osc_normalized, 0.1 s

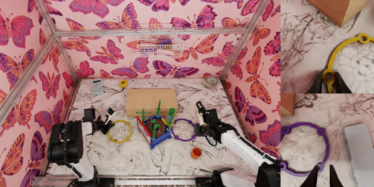R 271 -262 68, 48 3 -88, 3 -100 -2, 22. L 342 254 14, 50 -49 -71, -70 -71 0, 23. Camera -128 62 880, 64 1 -77, 0 -100 -1

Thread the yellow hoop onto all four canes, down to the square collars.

[0.002, 0.001, -0.008, 0.000, 0.013, 0.000, 0.51, 0.000, 0.000, 0.000, 0.000, 0.000, 0.000, 1.00]
